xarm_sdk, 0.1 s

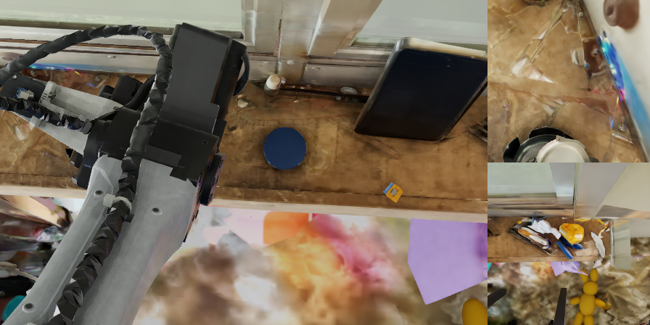R 271 -275 319, 47 0 -88, -1 -100 -1, 93. L 343 246 30, 25 53 -81, 94 -34 7, 33. Camera 238 105 726, 12 0 -99, 7 -100 1
right.set_servo_cartesian([271.3, -275.4, 319.4, -179.5, -27.8, -0.7])
right.set_gripper_position(850)
left.set_servo_cartesian([343.2, 246.0, 29.9, 174.9, -35.4, 73.3])
left.set_gripper_position(300)

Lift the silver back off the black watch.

right.set_servo_cartesian([271.3, -275.4, 319.5, -179.6, -27.8, -0.7])
left.set_servo_cartesian([343.1, 254.1, 50.7, 174.1, -35.3, 70.8])
left.set_gripper_position(259)
